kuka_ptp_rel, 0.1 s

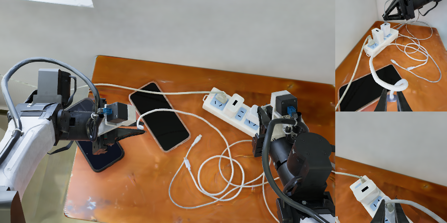R joints 9 91 32 33 -8 -4, 409 -137 107, 85 28 -44, 31 -95 0, 12. L joints 8 104 58 -36 66 80, 337 119 110, 18 -89 -41, -98 -21 2, 12. Camera 165 35 846, 28 4 -96, 13 -99 0

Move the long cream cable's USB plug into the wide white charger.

R: PTP_REL {A1 -0.08, A2 0.05, A3 0.13, A4 -0.30, A5 -0.03, A6 -0.09}
R: GRIP(0.0)
L: GRIP(0.0)
